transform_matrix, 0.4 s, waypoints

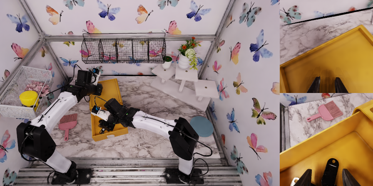R 241 145 182, 18 72 -67, 96 -27 -3, 46. L 448 187 237, 70 -18 -70, -25 -97 -1, 21. Camera -117 -62 893, 62 0 -78, 0 -100 0
right matrix: 0.199 0.963 0.183 0.241 0.639 -0.269 0.721 0.145 0.743 -0.027 -0.668 0.182; gripper: 0.046
left matrix: 0.672 -0.252 0.696 0.448 -0.180 -0.968 -0.177 0.187 0.718 -0.006 -0.696 0.237; gripper: 0.021

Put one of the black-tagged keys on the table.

right matrix: 0.174 0.965 0.194 0.244 0.633 -0.260 0.729 0.143 0.754 -0.003 -0.657 0.165
left matrix: 0.735 -0.253 0.629 0.435 -0.196 -0.967 -0.160 0.191 0.649 -0.006 -0.761 0.210; gripper: 0.020
